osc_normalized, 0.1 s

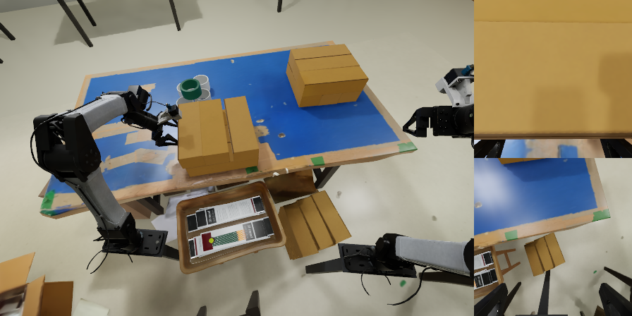R 279 -441 312, 49 -1 -87, 0 -100 1, 94. L 396 311 110, 14 -63 -77, -97 -23 1, 94. Camera -82 1 720, 52 8 -85, 7 -100 -5

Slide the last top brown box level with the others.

[0.000, 0.000, 0.000, 0.000, 0.000, 0.000, -1.00, 0.001, -0.016, 0.000, 0.000, 0.000, 0.000, -1.00]
